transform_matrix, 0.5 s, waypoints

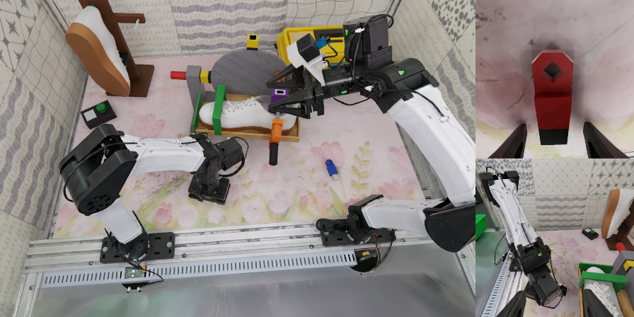R 196 -68 378, 3 96 -26, 100 -4 -1, 58. L 122 99 15, -9 3 -100, -29 -96 0, 57. Camera -192 26 833, 48 -2 -88, -7 -100 -2
right matrix: 0.018 0.999 0.032 0.196 0.264 -0.035 0.964 -0.068 0.964 -0.009 -0.264 0.378; gripper: 0.058
left matrix: 0.951 -0.294 -0.094 0.122 -0.293 -0.956 0.029 0.099 -0.098 0.000 -0.995 0.015; gripper: 0.057

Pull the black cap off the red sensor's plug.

right matrix: 0.011 1.000 0.029 0.197 0.263 -0.031 0.964 -0.068 0.965 -0.003 -0.263 0.378
left matrix: 0.953 -0.288 -0.091 0.122 -0.287 -0.957 0.032 0.099 -0.097 -0.004 -0.995 0.015; gripper: 0.000
